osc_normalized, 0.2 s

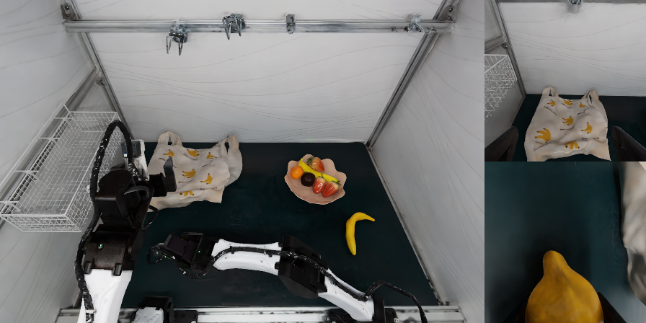R 228 250 43, 55 32 -77, 83 -9 56, 60. L 293 296 408, 99 1 -17, 1 -100 0, 93. Camera -128 74 902, 65 -1 -76, -1 -100 1

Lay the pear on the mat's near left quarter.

[0.003, 0.001, 0.001, 0.000, 0.000, 0.000, -0.13, 0.000, 0.000, 0.000, 0.000, 0.000, 0.000, -1.00]
